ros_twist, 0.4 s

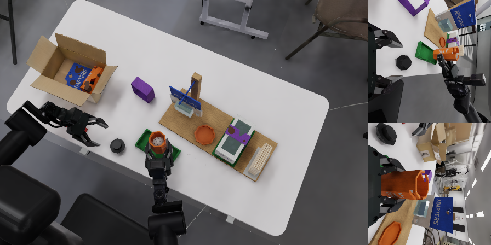R 424 -76 97, 81 54 -24, 55 -83 0, 56. L 348 122 84, 14 -81 -58, -98 -18 2, 68. Camera 188 -314 1340, 27 15 -95, 49 -87 0

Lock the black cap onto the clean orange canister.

right_twist: {linear: {x: 0.000, y: 0.000, z: 0.000}, angular: {x: 0.00, y: 0.00, z: 0.00}}
right_gripper: {position: 0.051}
left_twist: {linear: {x: -0.011, y: -0.014, z: -0.014}, angular: {x: -0.02, y: -0.05, z: -0.06}}
left_gripper: {position: 0.069}
